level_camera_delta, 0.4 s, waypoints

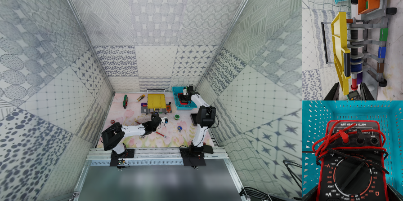R 377 757 647, 0 84 54, 100 0 -1, 84. L 48 721 420, 19 35 92, -2 93 -36, 32. Camera 887, 0 77 63, 100 0 0

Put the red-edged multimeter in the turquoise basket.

R548533571513494500459 L504494503502500499499
